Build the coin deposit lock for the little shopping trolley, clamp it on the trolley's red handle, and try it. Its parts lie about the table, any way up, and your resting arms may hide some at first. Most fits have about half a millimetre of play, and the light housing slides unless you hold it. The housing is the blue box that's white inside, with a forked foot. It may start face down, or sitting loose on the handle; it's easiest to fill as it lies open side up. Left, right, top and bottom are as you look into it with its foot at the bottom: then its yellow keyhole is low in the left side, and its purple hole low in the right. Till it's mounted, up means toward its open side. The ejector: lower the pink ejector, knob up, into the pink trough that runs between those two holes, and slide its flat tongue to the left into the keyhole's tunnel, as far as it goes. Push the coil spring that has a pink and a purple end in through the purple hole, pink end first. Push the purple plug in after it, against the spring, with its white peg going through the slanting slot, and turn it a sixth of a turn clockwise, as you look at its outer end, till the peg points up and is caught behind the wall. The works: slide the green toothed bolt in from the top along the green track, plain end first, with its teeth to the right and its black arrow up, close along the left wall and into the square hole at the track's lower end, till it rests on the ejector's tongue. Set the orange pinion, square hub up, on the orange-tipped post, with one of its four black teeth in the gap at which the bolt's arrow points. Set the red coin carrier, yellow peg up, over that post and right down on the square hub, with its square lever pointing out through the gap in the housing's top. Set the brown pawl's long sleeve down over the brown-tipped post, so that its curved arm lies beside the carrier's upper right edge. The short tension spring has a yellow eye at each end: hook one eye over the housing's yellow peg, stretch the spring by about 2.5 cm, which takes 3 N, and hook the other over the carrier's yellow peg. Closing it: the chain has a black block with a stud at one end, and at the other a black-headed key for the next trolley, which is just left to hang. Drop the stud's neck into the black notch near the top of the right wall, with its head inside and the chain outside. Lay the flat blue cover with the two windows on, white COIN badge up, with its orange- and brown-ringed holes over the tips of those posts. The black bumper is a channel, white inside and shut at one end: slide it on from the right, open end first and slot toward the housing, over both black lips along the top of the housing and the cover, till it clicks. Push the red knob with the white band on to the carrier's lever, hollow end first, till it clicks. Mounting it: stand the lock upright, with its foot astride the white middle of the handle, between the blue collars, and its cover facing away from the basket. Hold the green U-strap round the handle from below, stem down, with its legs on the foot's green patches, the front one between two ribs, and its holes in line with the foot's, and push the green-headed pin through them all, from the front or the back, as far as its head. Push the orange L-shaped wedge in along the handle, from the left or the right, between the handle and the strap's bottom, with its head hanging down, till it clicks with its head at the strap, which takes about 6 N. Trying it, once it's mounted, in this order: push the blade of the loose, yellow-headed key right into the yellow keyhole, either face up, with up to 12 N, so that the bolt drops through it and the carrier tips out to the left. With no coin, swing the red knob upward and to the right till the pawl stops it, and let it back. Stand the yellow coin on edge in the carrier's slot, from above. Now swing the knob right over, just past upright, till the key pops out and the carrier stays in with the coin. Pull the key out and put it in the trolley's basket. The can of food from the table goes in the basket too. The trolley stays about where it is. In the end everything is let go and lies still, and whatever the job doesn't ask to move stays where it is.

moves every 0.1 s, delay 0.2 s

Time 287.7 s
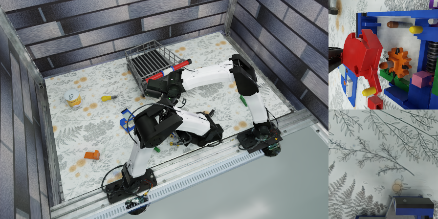C554 R495724405479597516561500579007 L507723385448559562550580466016

R499508498500498501500
R500508498
R500505498
R500503498
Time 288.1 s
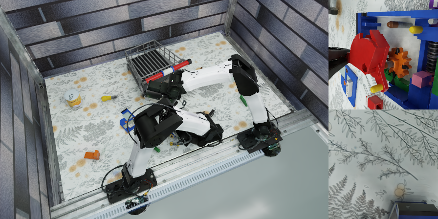C554 R495726405478596516560500580007 L507723385448559562550580466016

R499502498
R499502498
R500502498
R500502498
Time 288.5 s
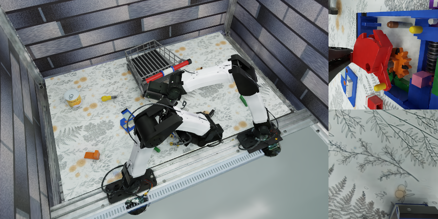C554 R495727405478596516560501580007 L507723385448559562550580466016

R501501498
R500501499
hold
hold
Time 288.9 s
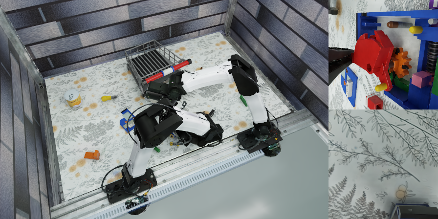C554 R495727405478596516559501581007 L507723385448559562550580466016

hold
R501503500500500499500
R501506500500501498500
R502509501500501497500
R502511501500501496500
R501513501500501497500
R500515501
R501517502
R501520503
R501520502500501498500
R501518502
R501516501
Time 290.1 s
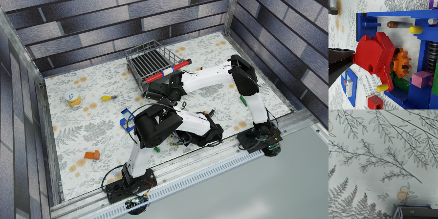C554 R494728404477596516559501581007 L507723385448559562550580466016

R500513501500501499500
R500512501
R500512501
R500509501
